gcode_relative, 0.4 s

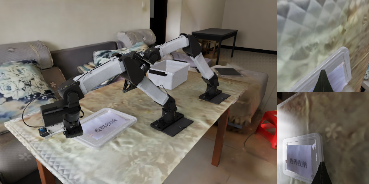R 259 287 114, 45 42 -79, 6 -90 -44, 0. L 175 666 54, 48 -11 -87, 84 -24 49, 0. Camera -533 988 553, 64 -66 -39, -71 -70 0

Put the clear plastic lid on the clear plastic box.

T1 G91 G1 X-18.4 Y14.6 Z-24.7 A0.6 B-0.8 C2.5 S0.0
T2 G91 G1 X0.1 Y0.1 Z-3.0
